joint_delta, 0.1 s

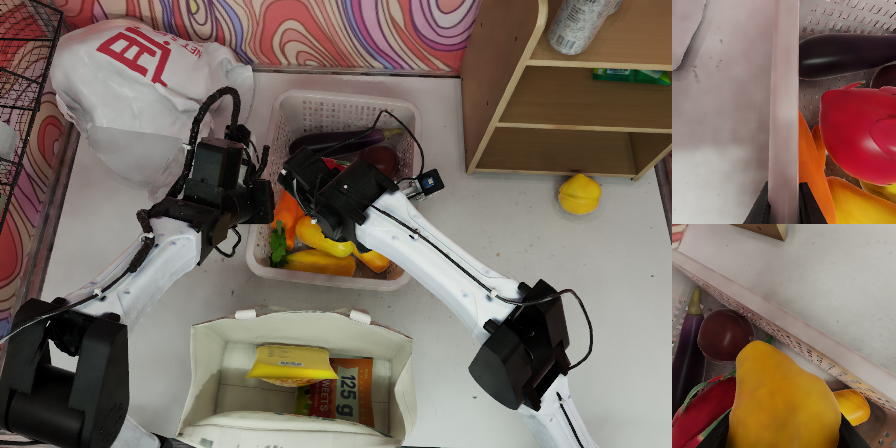R joints 48 135 128 -78 35 113, 390 -18 130, 47 -33 -82, -84 -44 -30, 54. L joints -14 100 62 -15 8 -16, 425 175 92, 55 -27 -79, -8 -96 27, 15. Camera 32 44 905, 39 1 -92, 4 -100 1

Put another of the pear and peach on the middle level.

R500498500500507500495 L500500500500500500495
